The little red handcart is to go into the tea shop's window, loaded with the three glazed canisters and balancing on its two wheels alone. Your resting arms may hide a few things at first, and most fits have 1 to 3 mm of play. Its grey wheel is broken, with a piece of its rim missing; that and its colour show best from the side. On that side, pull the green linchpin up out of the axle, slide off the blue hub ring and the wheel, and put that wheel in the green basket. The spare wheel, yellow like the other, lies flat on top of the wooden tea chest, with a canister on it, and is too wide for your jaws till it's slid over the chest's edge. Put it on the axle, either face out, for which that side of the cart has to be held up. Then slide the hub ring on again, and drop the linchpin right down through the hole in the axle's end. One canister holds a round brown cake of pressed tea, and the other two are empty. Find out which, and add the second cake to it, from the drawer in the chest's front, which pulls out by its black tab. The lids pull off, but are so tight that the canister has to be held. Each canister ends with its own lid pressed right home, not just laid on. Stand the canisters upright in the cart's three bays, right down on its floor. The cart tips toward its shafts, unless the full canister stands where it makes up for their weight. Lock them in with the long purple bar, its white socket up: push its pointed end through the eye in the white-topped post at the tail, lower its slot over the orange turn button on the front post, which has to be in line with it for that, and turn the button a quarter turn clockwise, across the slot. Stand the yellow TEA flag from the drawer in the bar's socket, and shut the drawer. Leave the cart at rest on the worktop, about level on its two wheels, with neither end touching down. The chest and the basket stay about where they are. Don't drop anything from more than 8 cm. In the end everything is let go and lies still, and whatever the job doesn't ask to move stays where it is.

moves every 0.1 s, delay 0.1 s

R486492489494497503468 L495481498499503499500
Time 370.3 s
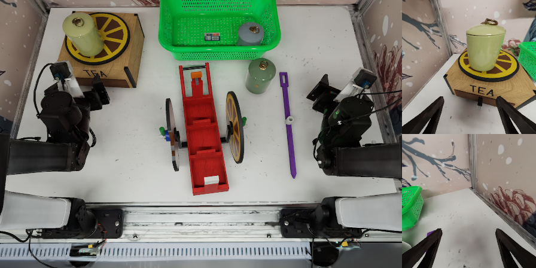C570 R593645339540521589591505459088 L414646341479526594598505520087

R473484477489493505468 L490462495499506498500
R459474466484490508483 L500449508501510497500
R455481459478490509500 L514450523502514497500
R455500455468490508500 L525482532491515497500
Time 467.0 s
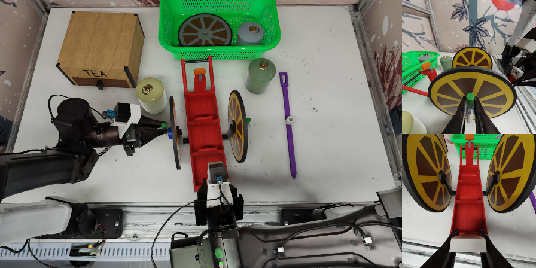C570 R506649273490561579599501512032 L477639305598513517517497402011

L499507501
L499508500
L499507501
L500505500
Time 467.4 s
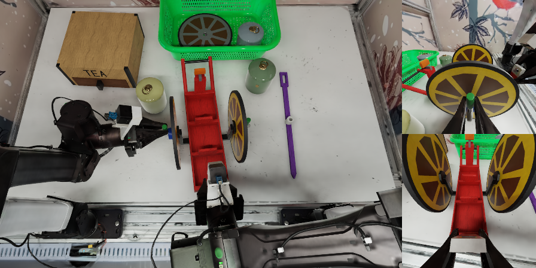C570 R506649273490561579599501512032 L477641305598513517517497402011

L500502501
L499499500
hold
hold
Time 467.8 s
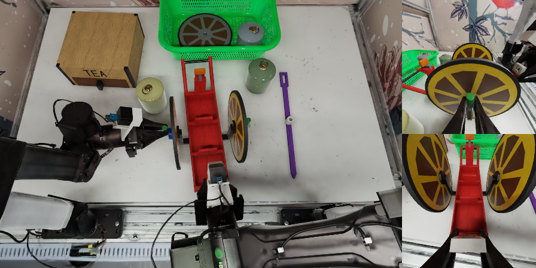C570 R506649273490561579599501512032 L477642305598513516517498401011

hold
L500500500501500501522
L500500500501500501522
L500500500500500500518
hold
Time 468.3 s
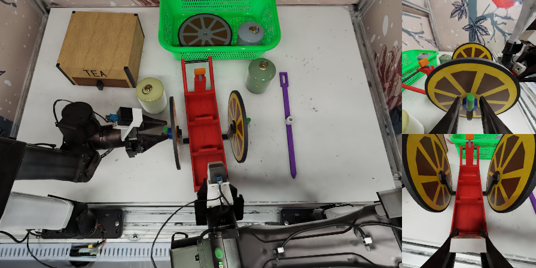C570 R506649273490561579599501512032 L477642305598513516517498401031

hold
hold
L486494498
L471490495
L460493500499497502500
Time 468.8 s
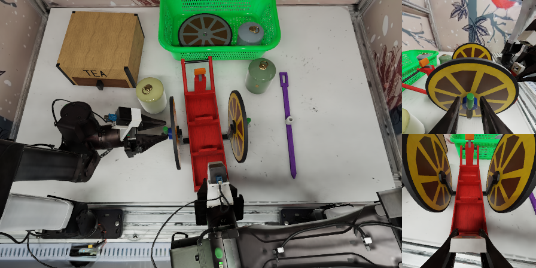C570 R506649273490561579599501512032 L475641305598512517518499402031

L459503501496498504500
L465523514491495507540
L468535525489492508540
R498498497497500498490 L470544531488489510538
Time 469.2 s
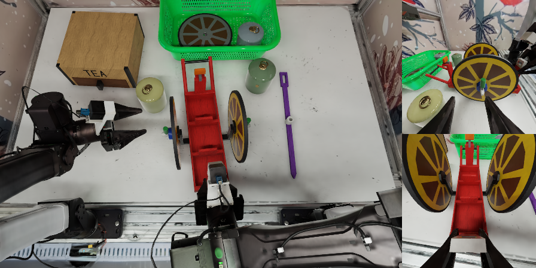C570 R506649273490561579599500512032 L461640310595516526526503403059

R497496493494499495490 L468546536489486511517
R498496486494499495490 L468540540493485513509
R501497480495499496490 L468537542495485513500
R505499476497499497490 L472532538496486512500
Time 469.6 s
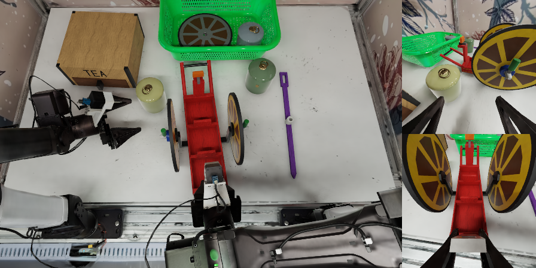C570 R505648271491564576599499512032 L452653320589528535538494408086

R505500473 L474528535497488511500
R505497478496500498490 L481517524499491508500
R506494484494501498490 L487509516500494505500
R506494491494501498490 L492504509501497503500
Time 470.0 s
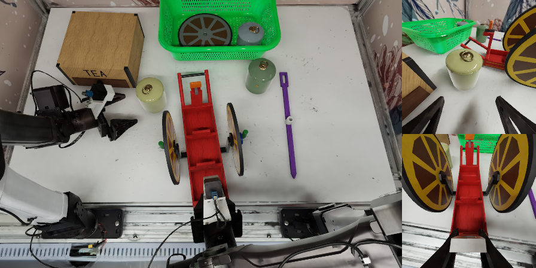C570 R505647263491565575599498514032 L446660328582537543548495412086

R506496495496501498490 L495503507
R505498496497500498525 L495503506
R505498497497500498525 L496503506
R504498497497499498522 L496503505
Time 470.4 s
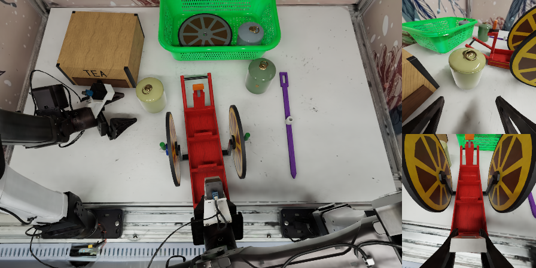C570 R505647262492567574599499512044 L445661329581538544549496413086

R504498497498499497500 L498502503
R504497498499498497500
R504497499499498497500
R504498500500498497500
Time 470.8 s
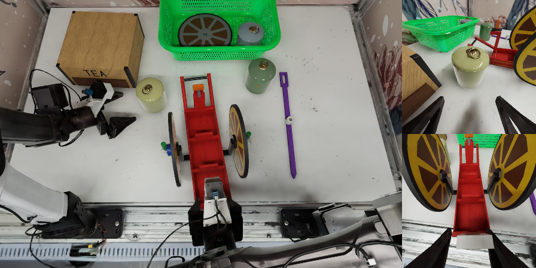C570 R505647262492569572599500511055 L444661329581539545550496413086

R504499500
R503482498
R502464496
R501447495
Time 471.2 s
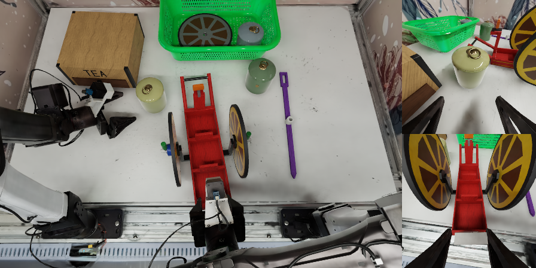C570 R506644261493569572599497513055 L444661330581539545550496413086

R503440497500500499500
R499445514493496492532
R493451529487491485532
R486459545481485481517
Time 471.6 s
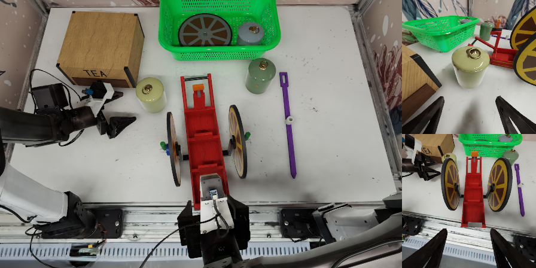C570 R502625260489573568599500516078 L444661330581539545550496413086

R481465552479479479500
R477479552480468482500
R472492552482460484500
R470507554487453491500
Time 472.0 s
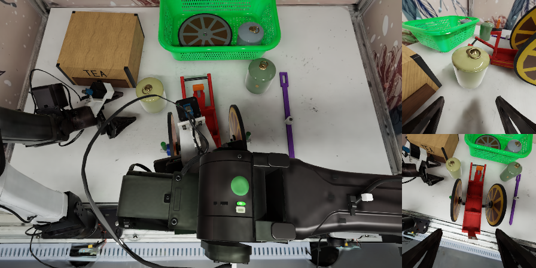C570 R498609279491585551596493529087 L444661330581539545550496413086

R463511557490449500500
R457515559493448508500
R452517561495447513500
R447525561498450515500
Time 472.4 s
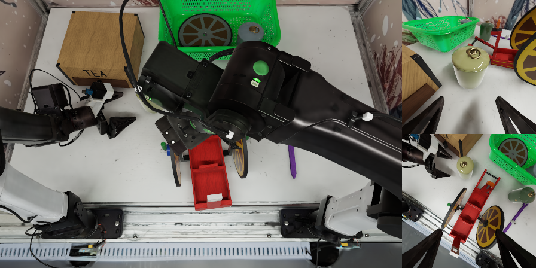C570 R495610298477591534577496563087 L444661330581539545550496413086

R444530560501453516500
R443533558505459517500
R443532557508464519500
R445532552511470519500
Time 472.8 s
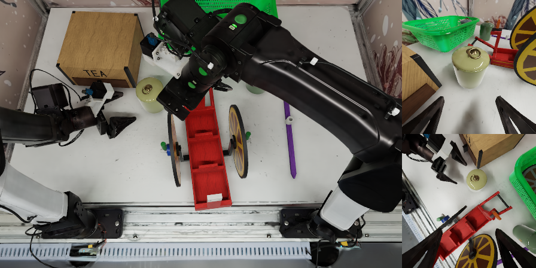C570 R487622317461591517549504587087 L444661330581539545550496413086

R448533551512476518500
R454529546512481516500
R460526542511485515500
R470513532508490513500
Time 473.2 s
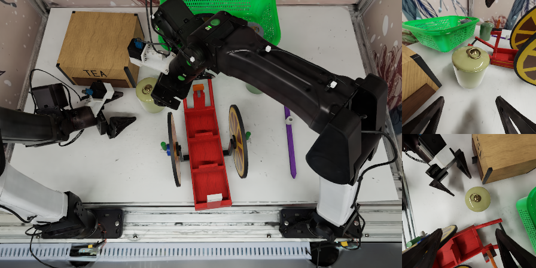C570 R476635329450586512527503596087 L444661330581539545550496413086

R478502523507493511500
R483496516505496510500
R485495514504497509500
R488498513503498507500
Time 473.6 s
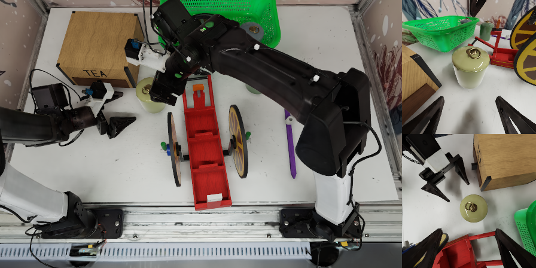C570 R472638333445583512521500598087 L444661330581539545550496413086

R489499512502499506500
R491500511502500505500
R494503508501500504500
R496503504
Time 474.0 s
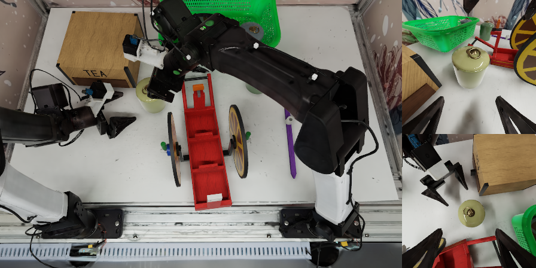C570 R470636335441580513520499598087 L444661330581539545550496413086

R498502501
R500504499
R501505498
R502505498
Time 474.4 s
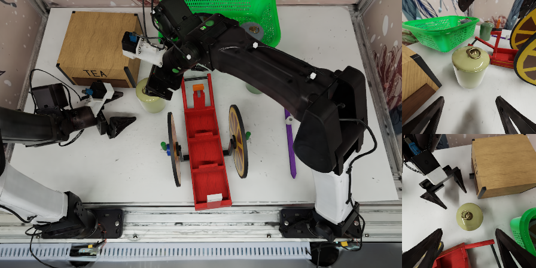C570 R469636336439578514520498598087 L444661330581539545550496413086

R502505498
R502505498
R502504498
R502503499
hold
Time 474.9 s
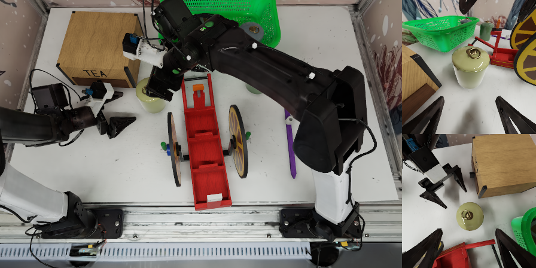C570 R469637336439578513520499598087 L444661330581539545550496413086

hold
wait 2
R495511503 L512503507504500493500
R489522506 L523506513508500486500
R489522506 L522506511507500487500
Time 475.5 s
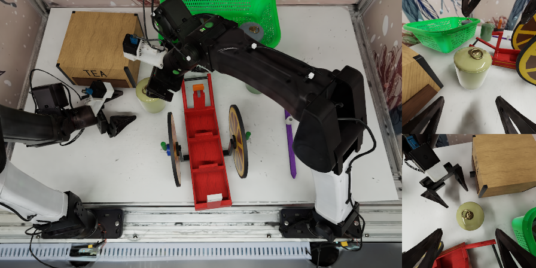C570 R469639336440579513520499598087 L445663331581536546550497414086

R488520507 L524497512508500488500
R487511507 L520483519512499491500
R486506508503501502500 L520485518510499492500
R486506506502501502500 L518490516507498493500
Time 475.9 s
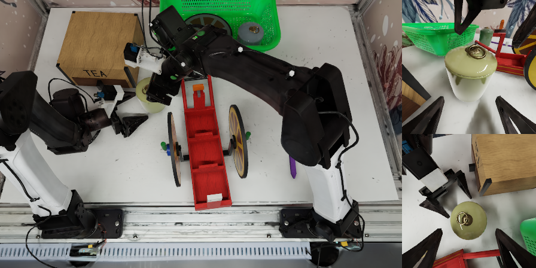C570 R467647337442580511520501598087 L452667333585527546549494413086

R486503505503501502500 L513490516506497496500
R485497505503501502500 L509491515505496498500
R484492505504500503500 L507493512503496499500
R485492505504500503500 L506497510502496499500
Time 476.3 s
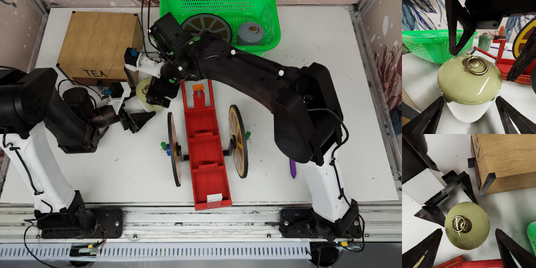C570 R466652338442581510520502598087 L458666337587520546547496412086

R487494504504500503500 L506501508500497500500
R487495503504501502500 L506501508499497500500
R487495504504501502500 L505500508500497500500
R489495504503501502500 L503501506499497500500
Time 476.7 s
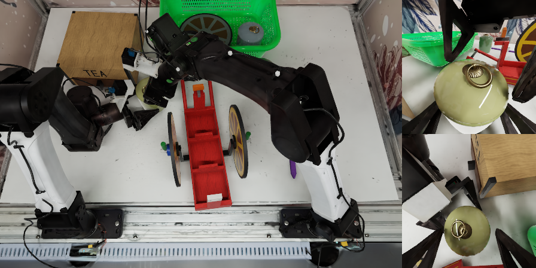C570 R464653338442581511520502598087 L460666339587519546548497412086

R490493504503500502500 L501501504499497500500
R491490504503500502500 L500501503499497500500
R491488504504500503500 L500501503499497500500
R492488503503500502500 L500501502
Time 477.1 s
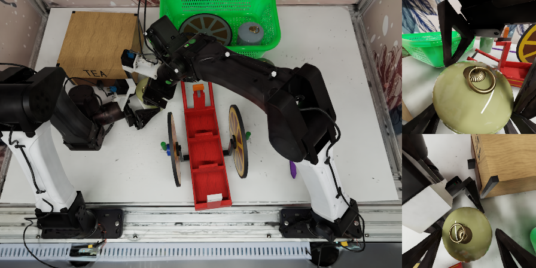C570 R464654338442581511520502598087 L461666339586519547548497412086

R492489503503500502500 L500501502
R492489503503500502500
R495493502
R499498501
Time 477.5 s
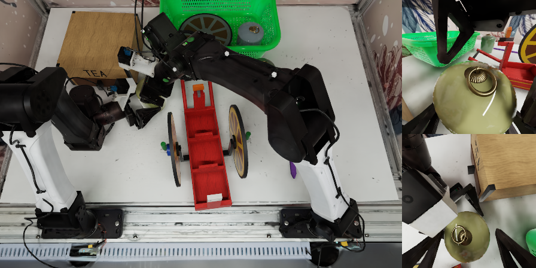C570 R462651339441579512520500598087 L461666340585520548550497413086

hold
hold
R499501499 L499500499500500500486
R498502498 L499501499500500500486
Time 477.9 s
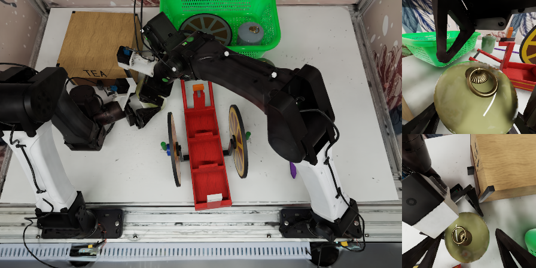C570 R462651339441579513520500598087 L461666340585520549550497414084

R498502498500500500488 L499500499500500500492
R498503497500500500488 L499500499500500500494
R499503497500500500493 L500501499500500500494
R501503497 L500500499500501500494
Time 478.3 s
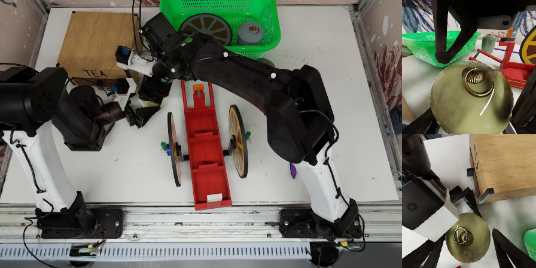C570 R461651339440579514521498598076 L461666340585520549551497414079

R501504497 L500500499500501500504
R502504496
R502505496 L501503499
R502504496 L501506498
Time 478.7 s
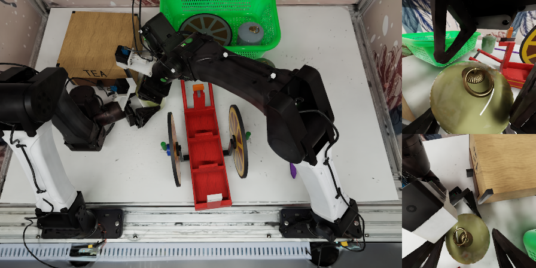C570 R460651340440579514521498598076 L461666340585520549551497414079

R503504497 L501506499
R504504497 L501505499
R504497498 L501506499
R504490498 L500506499
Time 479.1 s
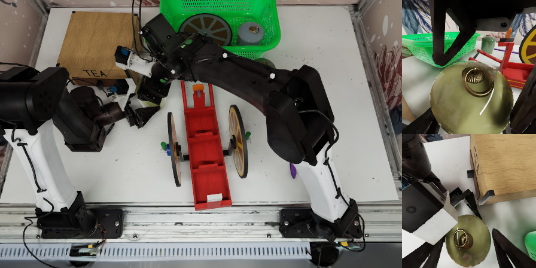C570 R460651339439578514521498598076 L461666340585518549550497414079

R504484498 L500506500
R504478498 L500506500
R502478499 L500506500
R499479499 L499506500
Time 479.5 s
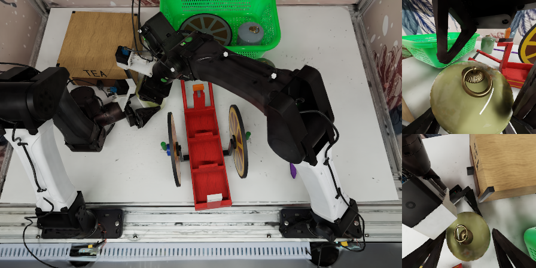C570 R462650339442580514522499598076 L461666340586518548550498413079

R497481500 L499506500497499500500
R496481501501499503500 L499505500497499500500
R495481502501499504500 L499505500497499501500
R495481502502499504500 L499505500497499501500
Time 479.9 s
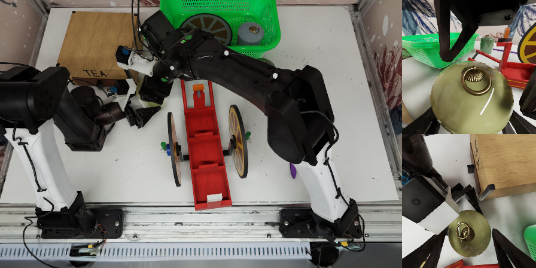C570 R462650338443581513522500598076 L461666340586518548549498413079

R494483502502499504500 L499505500497499501500
R496487501501499503500 L499505500497498501500
R497489500 L499505500497498501500
R498493500 L499505500497498501500
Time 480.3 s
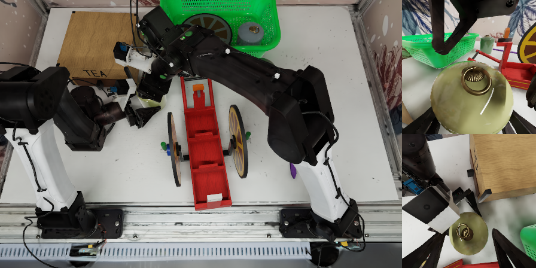C570 R461647339442580513521499598076 L461666340586518548549498413079

R499496499 L498505499497499500500
R500497500 L498505499497499500500
R500497500 L499505499497499500500
R500497501 L500505499497499501500
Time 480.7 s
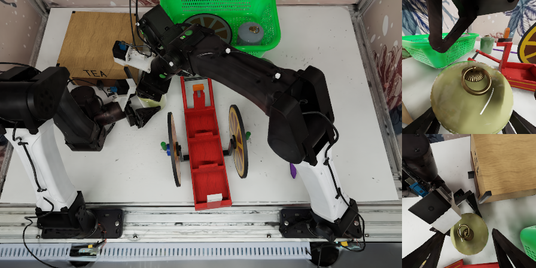C570 R461646339441580513521500598076 L461666340586518548549498413079

R500497500 L500505499497499501500
R500497501 L499505499497499501500
R500497501 L499505499497499500500
R500497500 L499505499497499500500
R500498500 L499505499497499500500
L499505499497499501500
L499505499497499501500
L499505499497499501500
L499505499497499500500
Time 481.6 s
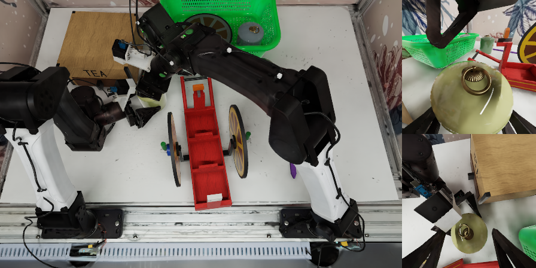C570 R461645339441579513521499598076 L461666340586518548549498413079

L499505499497499500500
L499505499497499500500
L499505499497499501500
L499505499497499501500
R500502500500500500512 L499505499497499501500
R500502500500500500512 L499505499497499500500
R500502500500500500507 L499505499497499500500
L499505499497499501500
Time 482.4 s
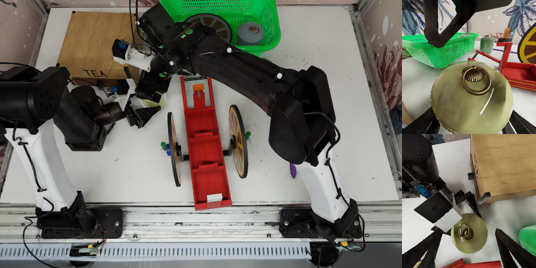C570 R461645339441579513521499598087 L461666340586518548549498413079

L500505499497499501500
L499505499497499500500
R500511500 L499505499497499500500
R500521501 L499505499497499500500
R500524500 L499505499497499501500
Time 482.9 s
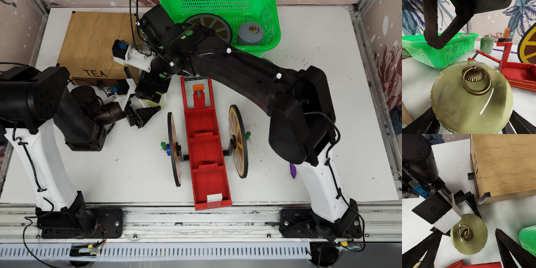C570 R461646339440579513521499598087 L461666340586518548549498413079

R500522502 L499505499497499501500
R498514503 L499505499497499501500
R498508503 L499505499497499500500
R499506503501500500486 L499505499497499500500
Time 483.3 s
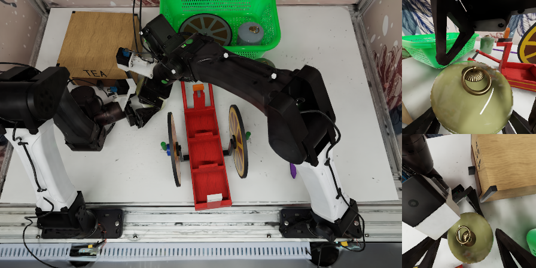C570 R461651338441579513521499598087 L461666340586518548549498413079

R500507502500500500486 L499505499497499501500
R501508501499500499492 L500505499497499501500
R501509498 L499505499497499500500
R501508498 L499505499497499500500
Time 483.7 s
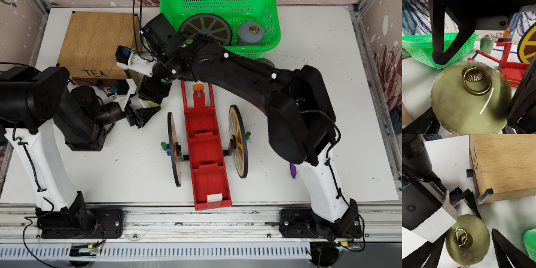C570 R461651339440578515521498598074 L461666340586518547548498412079

R501508498 L499505499497498500500
R501508498 L499505499497499500500
R501508498 L499505499497499500500
R501508498 L498505499497498500500
R501508498 L500505499497499500500
R501501498 L499505499497499500500
R501494498 L499505499497499500500
R501488498 L499505499497499500500
R501482498 L500505499497499500500
R501482498 L499505499497499500500
R500484499 L499505499497499500500
